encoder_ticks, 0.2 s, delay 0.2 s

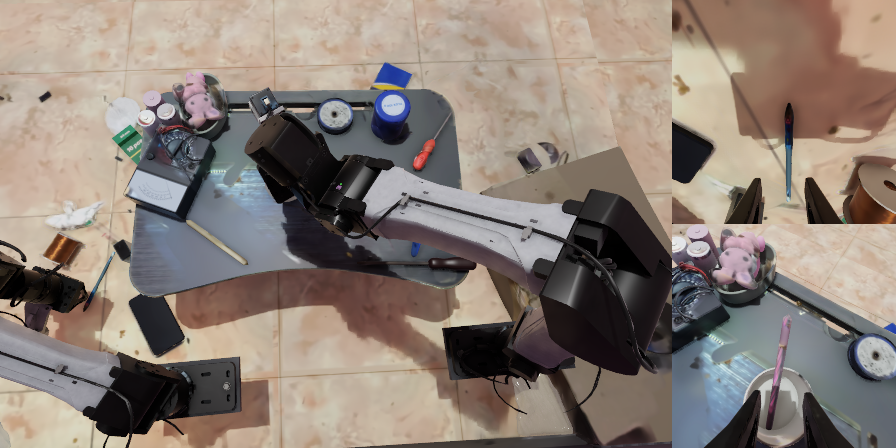R joints 53 105 71 -14 19 18, 345 64 374, 65 28 -71, 42 -91 2, 32. L joints 55 144 66 -13 0 -101, 202 551 74, -1 -1 -100, 44 90 -1, 32. Camera 64 30 966, 25 -6 -97, -12 -99 3
2649,3247,2852,1892,2267,2255,32,2672,3682,2797,1898,2046,897,32

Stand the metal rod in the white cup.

2558,3217,2828,1804,2088,1999,32,2672,3682,2797,1898,2046,897,32
